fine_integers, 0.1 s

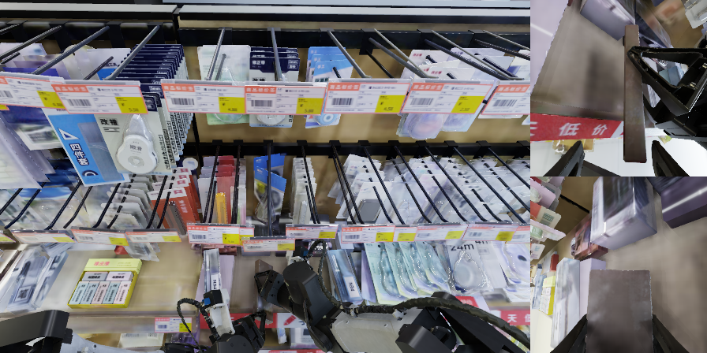R 248 -44 57, 66 51 -55, -3 -71 -70, 53. L 155 -7 58, 73 -47 -50, -1 -74 67, 60. Camera -94 -14 749, 72 -5 -69, -5 -100 1
24775,-4363,5688,-22506,3842,-8337,5339,15529,-709,5847,22312,3600,9716,6006

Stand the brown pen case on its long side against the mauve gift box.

24753,-4383,5664,-22506,3842,-8337,4246,15973,-1976,6226,21922,3327,9484,4940
